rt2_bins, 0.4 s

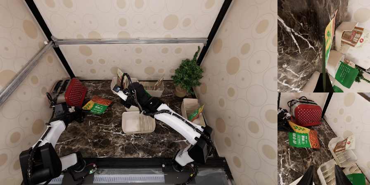R 316 45 324, 60 67 -44, 80 -48 36, 37. L 318 298 135, 66 -44 -60, 58 -20 79, 2. Camera -123 -58 889, 63 0 -78, 0 -100 0

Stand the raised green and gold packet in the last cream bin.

0 128 128 128 128 128 128 155 128 113 159 124 137 125 255
